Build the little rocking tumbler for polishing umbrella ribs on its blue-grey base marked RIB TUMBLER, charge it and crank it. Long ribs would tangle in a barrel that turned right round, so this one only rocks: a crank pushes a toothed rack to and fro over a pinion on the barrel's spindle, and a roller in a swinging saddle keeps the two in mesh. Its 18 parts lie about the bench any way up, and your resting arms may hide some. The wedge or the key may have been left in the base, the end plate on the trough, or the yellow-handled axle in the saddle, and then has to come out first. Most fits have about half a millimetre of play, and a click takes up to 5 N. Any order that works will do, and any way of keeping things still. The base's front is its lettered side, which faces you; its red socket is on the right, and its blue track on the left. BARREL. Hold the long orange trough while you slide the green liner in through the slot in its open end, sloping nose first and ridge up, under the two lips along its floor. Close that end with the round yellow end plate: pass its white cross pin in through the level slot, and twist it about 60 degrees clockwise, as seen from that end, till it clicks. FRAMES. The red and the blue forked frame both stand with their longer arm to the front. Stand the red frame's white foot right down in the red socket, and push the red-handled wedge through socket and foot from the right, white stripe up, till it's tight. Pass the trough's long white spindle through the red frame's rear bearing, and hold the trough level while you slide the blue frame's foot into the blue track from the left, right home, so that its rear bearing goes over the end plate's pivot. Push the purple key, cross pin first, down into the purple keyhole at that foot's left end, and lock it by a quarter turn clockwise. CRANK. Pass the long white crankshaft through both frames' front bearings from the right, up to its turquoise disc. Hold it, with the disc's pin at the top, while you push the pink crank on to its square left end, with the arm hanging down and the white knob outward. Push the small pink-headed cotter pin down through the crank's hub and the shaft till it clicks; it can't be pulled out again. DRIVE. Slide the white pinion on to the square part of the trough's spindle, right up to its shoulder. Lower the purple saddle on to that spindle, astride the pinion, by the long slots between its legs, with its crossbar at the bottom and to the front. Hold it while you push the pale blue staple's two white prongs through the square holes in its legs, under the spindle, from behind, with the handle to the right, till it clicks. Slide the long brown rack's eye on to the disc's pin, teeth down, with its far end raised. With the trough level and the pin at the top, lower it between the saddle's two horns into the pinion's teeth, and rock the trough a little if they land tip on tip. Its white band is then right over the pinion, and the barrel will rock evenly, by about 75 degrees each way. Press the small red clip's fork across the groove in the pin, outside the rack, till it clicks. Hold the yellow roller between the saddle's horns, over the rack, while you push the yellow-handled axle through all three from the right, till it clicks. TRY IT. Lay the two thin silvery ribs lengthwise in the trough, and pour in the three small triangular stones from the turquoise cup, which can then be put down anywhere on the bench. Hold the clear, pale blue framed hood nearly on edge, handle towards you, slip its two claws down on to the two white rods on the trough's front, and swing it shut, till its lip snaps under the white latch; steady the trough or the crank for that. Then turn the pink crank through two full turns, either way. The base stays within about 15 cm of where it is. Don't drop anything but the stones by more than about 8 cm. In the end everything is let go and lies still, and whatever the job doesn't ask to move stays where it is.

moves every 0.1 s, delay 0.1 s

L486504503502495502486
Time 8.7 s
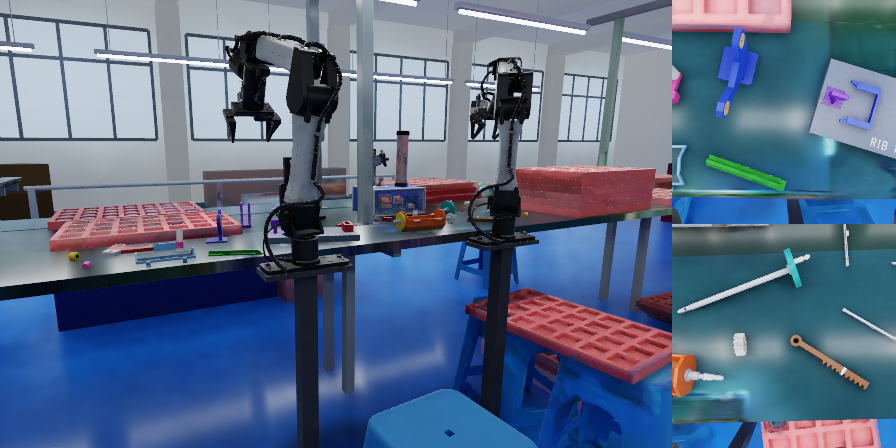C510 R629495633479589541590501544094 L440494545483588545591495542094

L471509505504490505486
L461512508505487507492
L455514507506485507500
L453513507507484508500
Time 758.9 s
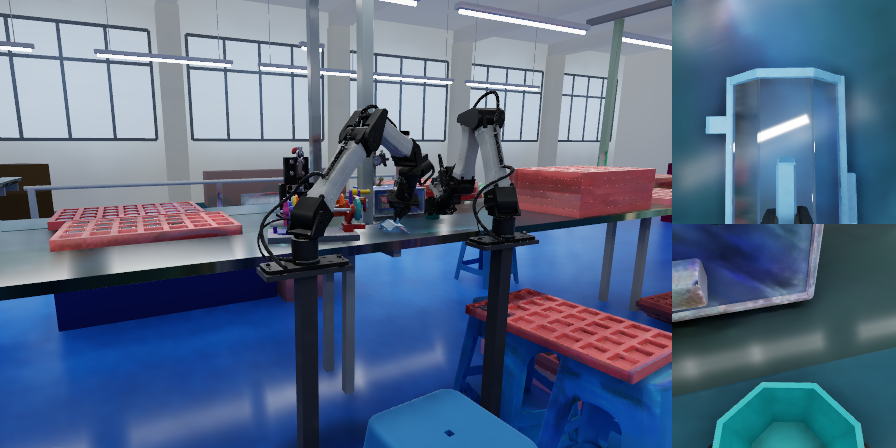C510 R593567667480553583597498524056 L550560603487586549599511506008

L512502500502503498493
L512502500502503498493
L512502500502503498493
L510502500502503498493
L507501500
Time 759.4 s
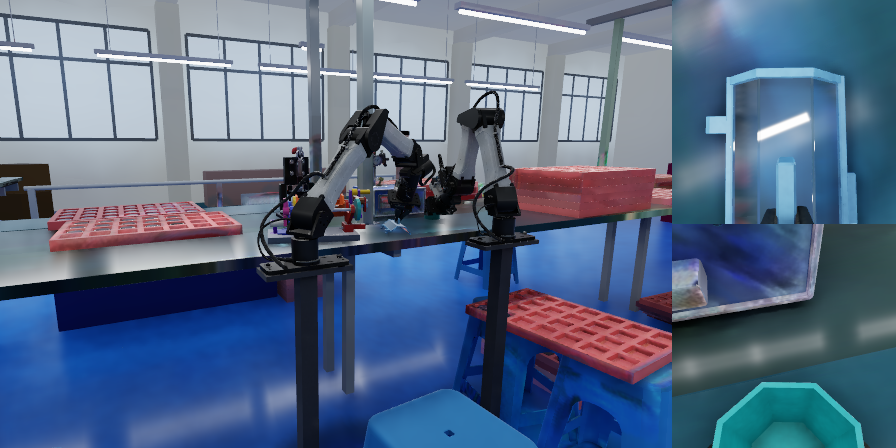C510 R593567667480553583597498524056 L551560603489586551599510504008

L504501500
L501501498
L500500498
hold
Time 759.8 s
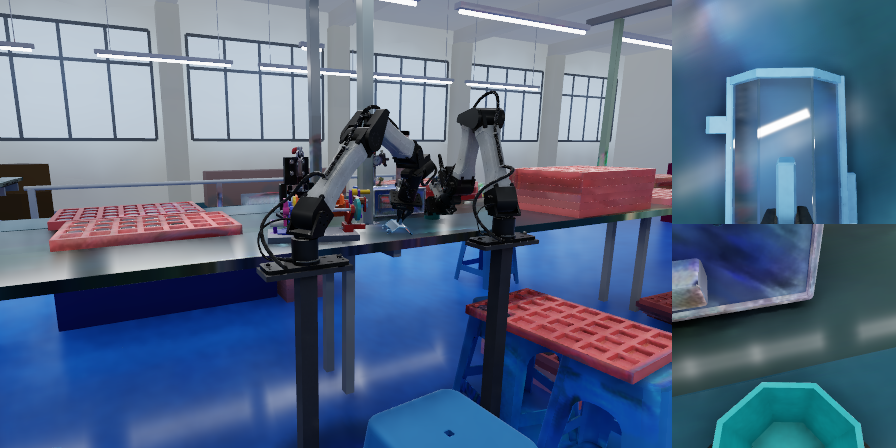C510 R593567667480553583597498524056 L552560603490585552599510503008

L500501498
R499498501501500500500 L501499497500500500493
R498496502502499500500 L501498497
R499496502 L501498497
R499497501501500501500 L501499496
R499497501501500501520 L501499496500500500520
R499497501501500501520 L501499496500500500520
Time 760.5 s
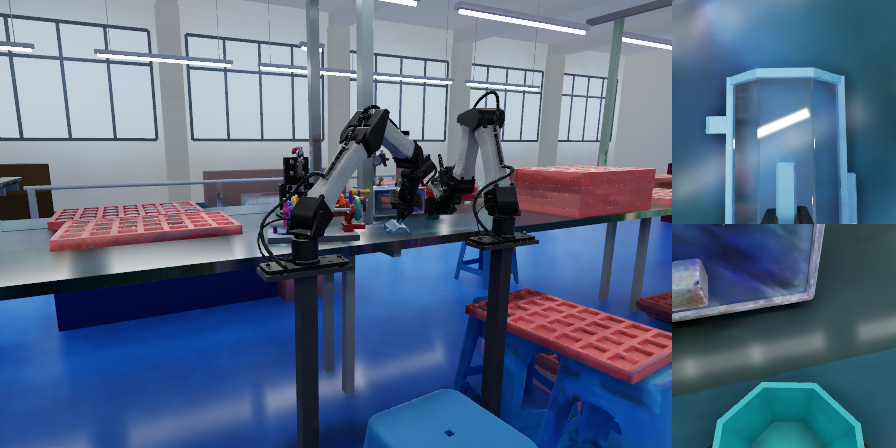C510 R593568667480553582597498525062 L552560603490585552599510503011

R499496502501500501513 L501498496500500500516
R497491504503500501500 L501494500
R497490505503500501500 L499494501
R497490505503500501500 L498494501
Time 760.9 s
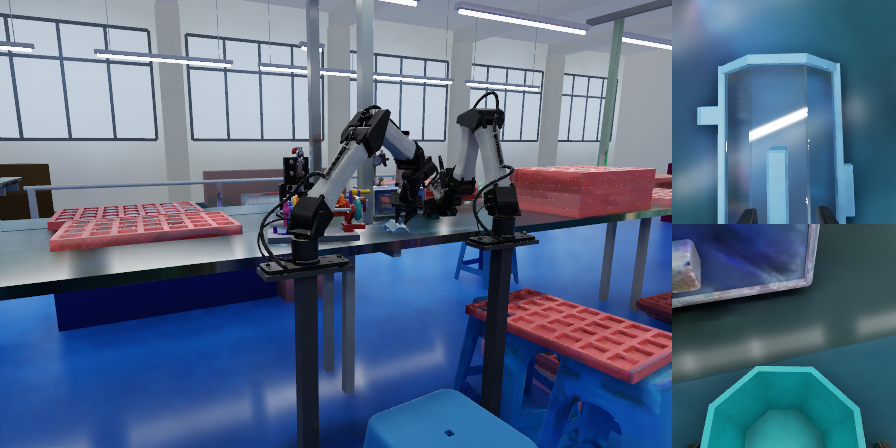C510 R594569667480554582597498525074 L553561602490585551599511502026

R497490505503500501500 L499494501
R497490505503500501500 L499494501
R497490504503500501500 L498494501
R497490504503500501500 L499494501
R498491505503500501500 L499494501
R499491505503500501500 L499494501
R499491505 L499495501
R499491504 L499495501
R499493503 L499495501
R499495502 L499495501
R499497502 L499495501
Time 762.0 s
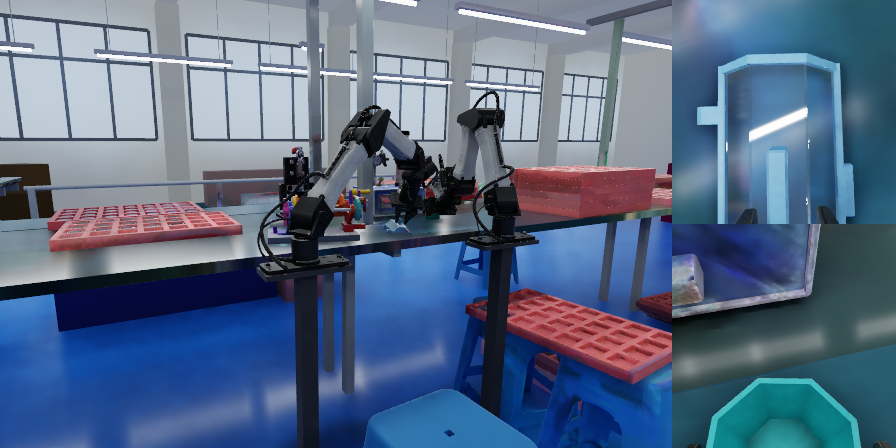C510 R594568667480553582597498524074 L553561602490585551599511502026

R499498501 L499495501
R500498501 L499495501
L499496501
L500497501
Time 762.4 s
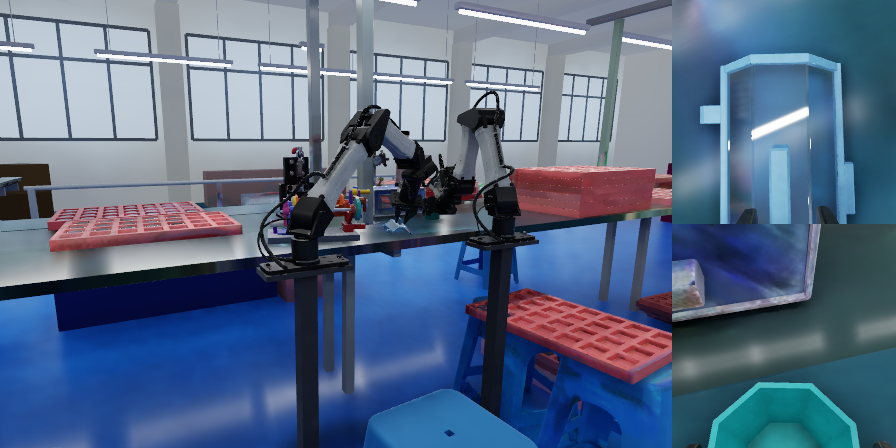C510 R594567668480552583597498524074 L553560602490585551599510502026

hold
hold
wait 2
R501494497497500500500 L499492493499499501500
R501486494495500499500 L498483485499499502500
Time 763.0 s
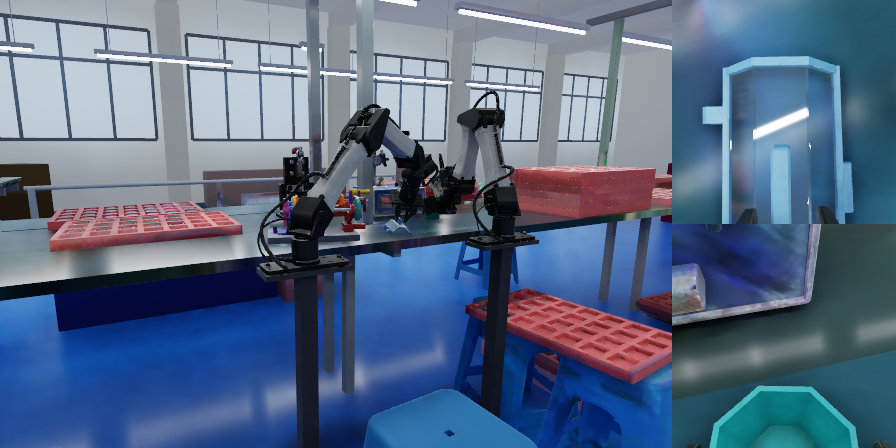C510 R594566668480552583597498524074 L553560602490585551599510503026

R501477493494501500500 L499471479498499502500
R501475492492502500500 L501461475497500501500
R493490482486502502500 L497456478496501500519
R485505471481503504500 L490457483495501500519
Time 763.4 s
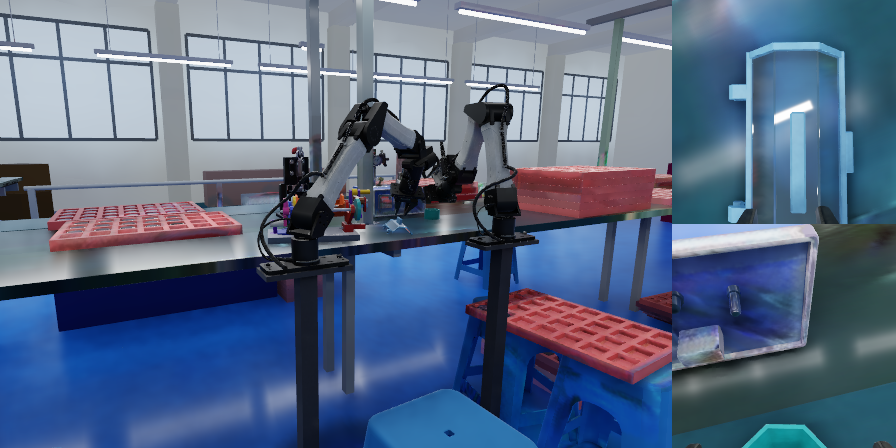C510 R593551669479548585597500524074 L552549597489586550599510504035

R478516462477503505500 L484460487493500500510
R475521458476503504500 L482463487492500499500
R477521457476505504500 L478466488491500499500
R478519458478506503500 L475467487491500498500
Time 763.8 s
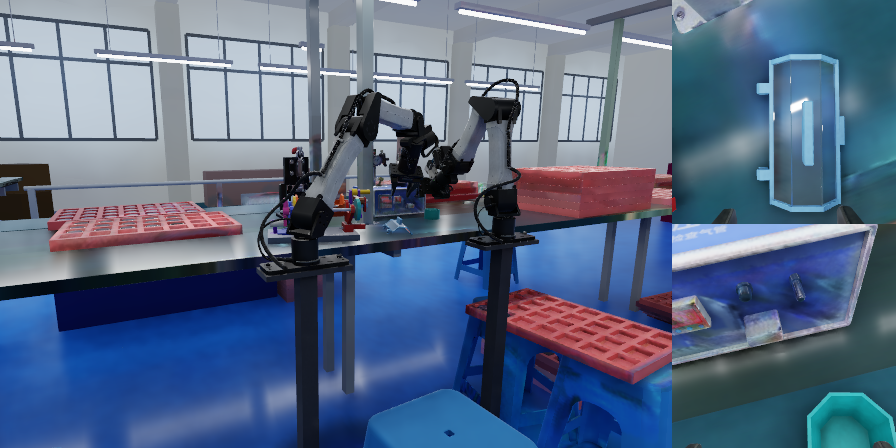C510 R582551659474558577596510526074 L549535595491587548600508504045

R481519456478506502494 L473468487491500497500
R484518455479507500494 L472470486490501497500
R486516454480507499488 L471472485490502496500
R495515466484507498488 L480484488491502498500
